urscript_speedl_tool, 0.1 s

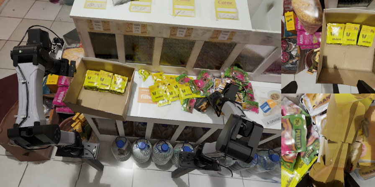R 437 844 477, 15 80 58, 64 37 -68, 50. L -325 600 484, 3 87 48, 100 2 -9, 92. Camera 919, 2 85 52, 100 -2 0

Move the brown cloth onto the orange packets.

speedl(in_tool([0.002, 0.003, 0.004, -0.03, 0.01, -0.01]), a=5) # right
rq_move(114) # right
speedl(in_tool([0.000, 0.000, 0.000, 0.00, 0.00, 0.00]), a=5) # left
rq_move(0) # left
